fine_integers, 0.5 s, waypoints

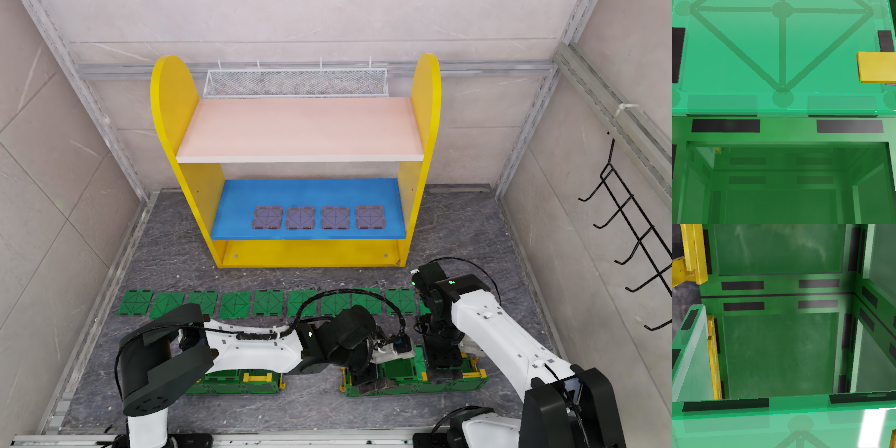R 164 -253 93, -8 0 -100, -100 -3 8, 93. L 156 -164 79, 3 -75 -67, -100 -4 0, 81. Camera -123 -52 888, 64 0 -77, -1 -100 -1
16387,-25341,9251,22168,-21403,-858,9273,15578,-16383,7893,17624,-16925,7884,8088

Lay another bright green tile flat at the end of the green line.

16836,-25263,9209,22343,-21420,-705,5930,15250,-15912,7172,17738,-17066,7564,6840
